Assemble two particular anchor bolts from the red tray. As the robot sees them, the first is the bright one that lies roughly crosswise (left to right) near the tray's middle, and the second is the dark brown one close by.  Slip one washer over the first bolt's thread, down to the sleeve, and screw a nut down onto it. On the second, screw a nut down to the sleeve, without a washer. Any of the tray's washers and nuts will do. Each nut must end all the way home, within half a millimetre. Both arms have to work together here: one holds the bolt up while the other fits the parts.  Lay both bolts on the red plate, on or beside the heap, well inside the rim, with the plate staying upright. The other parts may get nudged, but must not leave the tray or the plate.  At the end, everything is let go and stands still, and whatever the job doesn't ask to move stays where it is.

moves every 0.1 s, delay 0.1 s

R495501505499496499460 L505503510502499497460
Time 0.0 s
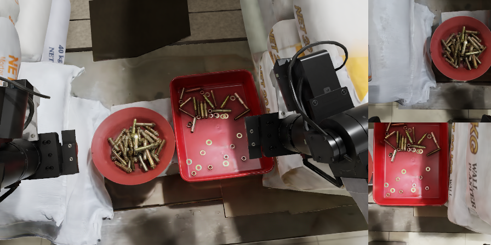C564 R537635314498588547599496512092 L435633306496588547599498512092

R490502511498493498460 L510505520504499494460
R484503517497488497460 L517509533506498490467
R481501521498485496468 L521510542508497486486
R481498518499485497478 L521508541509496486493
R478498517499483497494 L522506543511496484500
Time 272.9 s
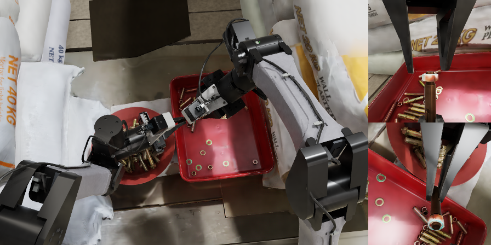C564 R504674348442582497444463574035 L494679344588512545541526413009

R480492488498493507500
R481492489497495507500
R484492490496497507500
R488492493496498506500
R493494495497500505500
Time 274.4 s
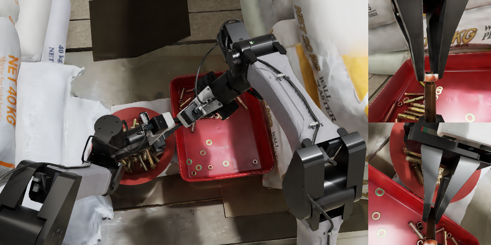C564 R499672345438578492441460570012 L494679344588512546541526413009

R501501500487519499489
R501501499473538497489
R501501499461554496490
R501501499455562496490
R501500498452566496490
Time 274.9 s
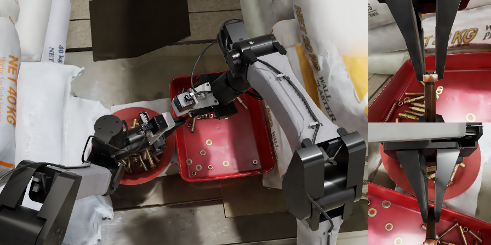C564 R499672345438578493466481592012 L494679344588512546542526413009

R500500498451568495490
R500500499450569495490
R500499499450569495490
R500499500451569495490
R500499500451569494490 L501499499
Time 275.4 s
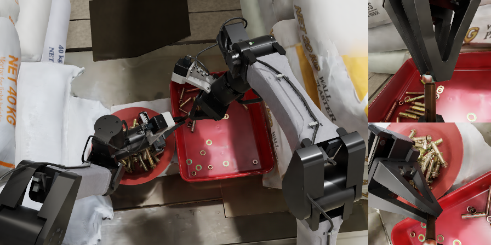C564 R500673342440580495536532588012 L494679344588513546542526413009

R500499501451569494490
R501499502451570494490
R501499502451570493490 L501499499
R501499503451569493490
R502499503452569492490
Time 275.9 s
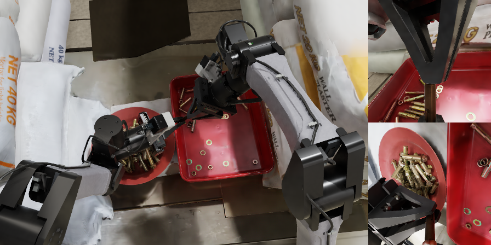C564 R498672339442581493582557495012 L494680344588513546542526413009

R502500504452569492490
R502500505452569492490
R503500505452569491490
R503501505451569491490
R504501505451570491490 L500498501
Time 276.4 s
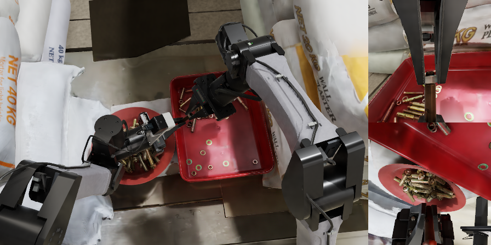C564 R496670340443581489546521414012 L494680344588513545541525412009

R504501504464552492490 L500498501
R504501503478533494490 L500498502
R504501503489518495490 L499498502
R504501503495510496490 L499498501
R504501502498507496490
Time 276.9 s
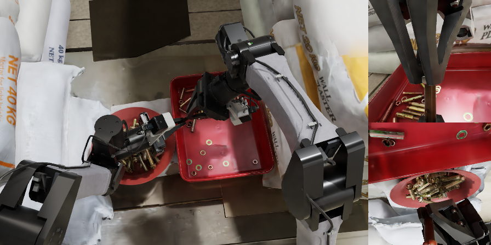C564 R495669341442580487502486401012 L494680344588513545541525412009

R504501502499505496490
R504501502500503496490
R504501502501501496490
R504501502502500497490
R504501502502500497490
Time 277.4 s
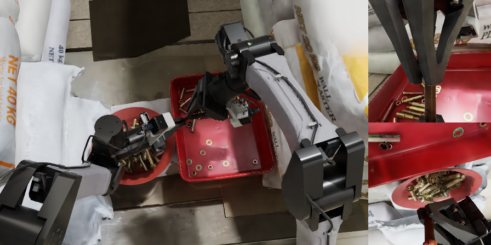C564 R495669341442580487496481402012 L494680344588513545541525412009

R504501501
R503501501
R503500501
R503500502
R503500502
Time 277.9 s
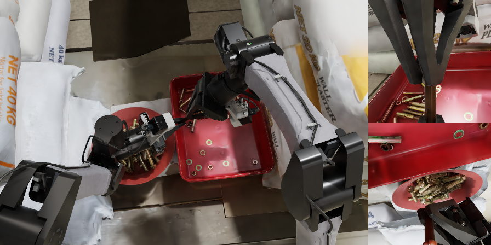C564 R495670341443581488496482402012 L494680344588513545541525412009

R503500501
hold
hold
hold
hold
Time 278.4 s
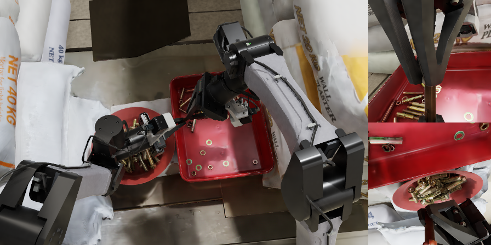C564 R495670341444582488496483402012 L494680344588513545541525412009

R500501500500500501524
R500502500500500501524
R500502500500500501519
R497499499500499504500 L500505499497500501491
R495497499513480506500 L500507499495500502491
R494496499527461508500 L500507499495500502491
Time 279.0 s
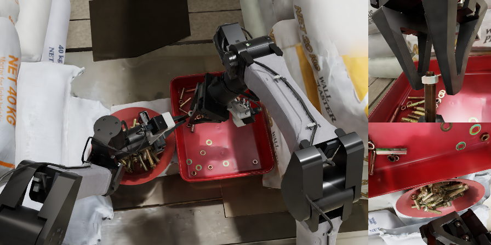C564 R497672342448585489494484401034 L494678344588510546542529414009

R494495499538445509500 L500507498495500502491
R493495499543437509500 L500506499496500501491
R493494500547433510500 L500503499
R493493500548431510500
R493493500549429510500
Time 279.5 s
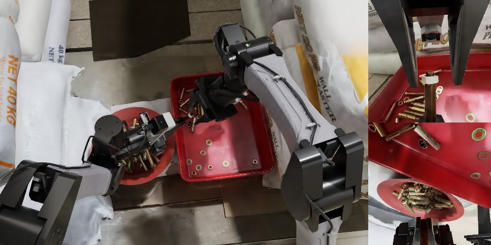C564 R498673340450586492555525421034 L494680344588513546542526413009

R493493500549429510500
R492493500550428510500
R492493499550428510500
R492493499550428511500
R492493499549428511500
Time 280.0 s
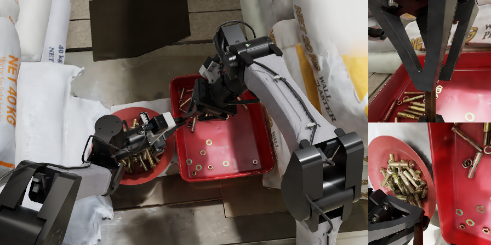C564 R500674341448586496585552509034 L494680344588513546542526413009

R492493499549428511500
R492492499550428511500
R492492499550428511500
R492492499549428511500
R492491499550428511500
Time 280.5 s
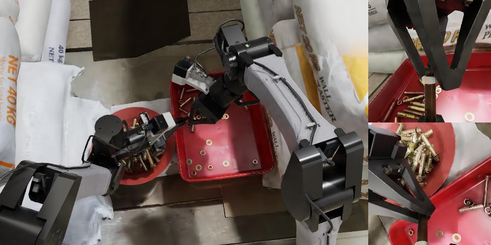C564 R501675342445584497544532584034 L494680344588513546542526413009

R491491499550428511500
R491491499549428511500
R491491499549428511500
R491491499536447511500
R491490499523466510500
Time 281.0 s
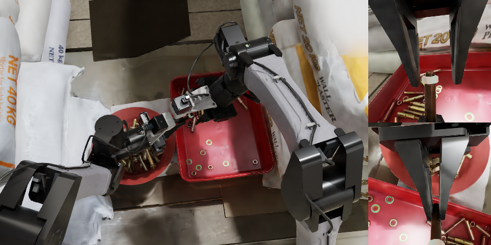C564 R500675344443582494455476586034 L494680344588513546542525413009

R491490499512481509500
R491491499506490508500
R491491499503494508500
R491490499502496508500
R491491499501497508500
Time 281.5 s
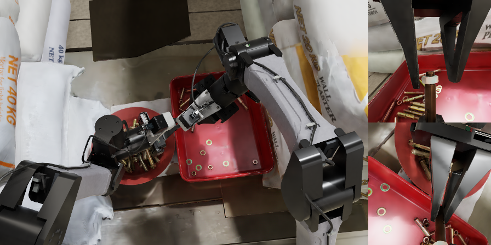C564 R500674344443582493439464570034 L494680344588513546542525413009

R491491499500499508500
R492492499500500507500
R494493500500500505500
R496495500500500503500
R498497501
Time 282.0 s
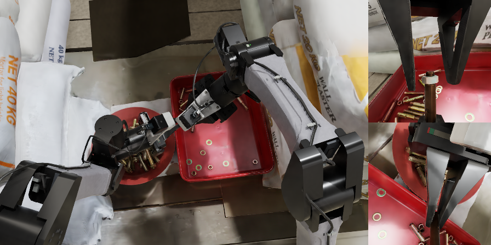C564 R498673344439579491439460569034 L494679344588513546542525413009

R499498501
R500498501
hold
hold
hold
R500499502
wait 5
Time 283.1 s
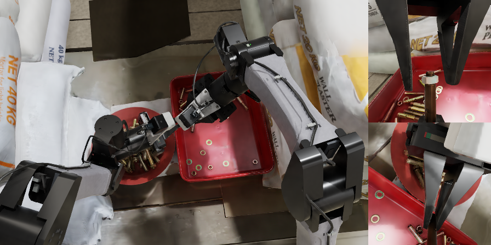C564 R497672344438578491440460569034 L494679344588513546542526413009

hold
hold
hold
R501501500500501500466
R501501499500500500466
R500501499500500500487
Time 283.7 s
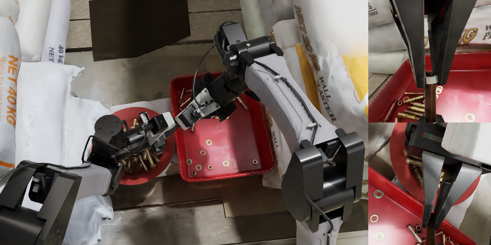C564 R497672344438578491440459569013 L494679344588513546542526413009

R500501499500500500489
R500501499486519499489
R500501500472538497489
R500501500460553496490
R500501500455561496490
